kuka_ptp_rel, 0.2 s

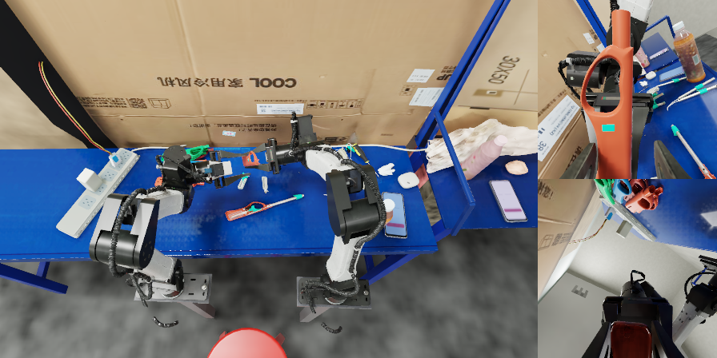R joints 16 105 66 -13 -74 95, 333 29 175, -9 97 -22, -81 -20 -55, 33. L joints -6 87 29 57 70 32, 297 36 208, 24 -97 -1, -83 -20 -52, 50. Camera -155 -32 951, 48 0 -88, 3 -100 2

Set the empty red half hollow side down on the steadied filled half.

R: GRIP(26.5)
L: PTP_REL {A1 0.05, A2 -0.05, A3 0.05, A4 -0.04, A5 0.03, A6 0.00}
L: GRIP(50.1)
